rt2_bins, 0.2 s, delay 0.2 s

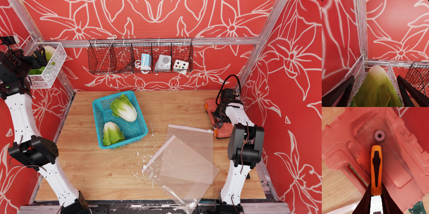R 466 -402 76, 32 -22 -92, -55 -83 1, 21. L 578 523 467, 100 7 2, 7 -100 1, 94. Camera -92 -48 913, 61 0 -79, -1 -100 -1

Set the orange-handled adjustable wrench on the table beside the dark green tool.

0 121 129 145 128 126 135 255 125 128 136 129 122 128 0
